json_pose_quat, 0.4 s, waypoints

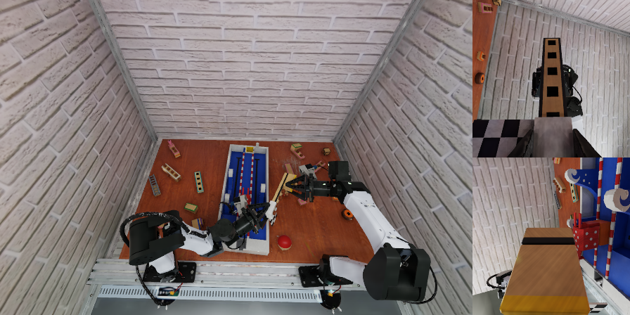R 261 -153 245, 20 94 -29, -11 -27 -96, 31. L 180 -66 229, 54 -82 18, 11 28 95, 37. Camera -118 50 890, 63 1 -78, 2 -100 1
{"right": {"position": [0.261, -0.153, 0.245], "rotation": [0.594, -0.797, 0.102, -0.047], "gripper": 0.031}, "left": {"position": [0.180, -0.066, 0.229], "rotation": [0.756, 0.587, 0.259, 0.130], "gripper": 0.037}}

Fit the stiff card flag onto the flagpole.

{"right": {"position": [0.266, -0.156, 0.245], "rotation": [0.591, -0.798, 0.099, -0.065], "gripper": 0.000}, "left": {"position": [0.176, -0.068, 0.229], "rotation": [0.758, 0.587, 0.252, 0.132], "gripper": 0.054}}
